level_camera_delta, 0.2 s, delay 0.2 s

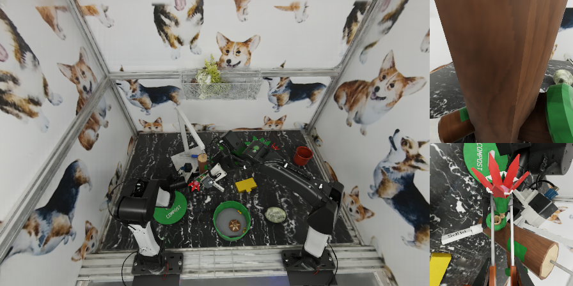R -14 634 411, -55 80 25, -61 -59 54, 24. L -57 759 461, 93 7 36, 36 -2 -93, 50. Camera 893, -1 75 66, 100 1 0

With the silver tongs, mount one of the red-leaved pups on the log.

R510499500501505495490 L499501503502498501489
